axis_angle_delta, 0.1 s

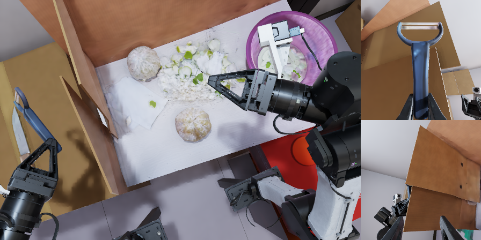R 270 -123 552, 65 75 -15, 18 -35 -92, 51. L 290 196 507, 79 -54 -29, -6 -54 84, 20. Camera 151 -2 999, 18 -8 -98, -40 -92 0

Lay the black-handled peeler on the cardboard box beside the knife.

right position: 0.4 -0.4 -0.2; rotation: -0.37 0.02 -0.93 1.5; gripper: 5.2
left position: 0.8 1.8 -4.3; rotation: 0.98 0.18 0.07 9.7; gripper: 0.0
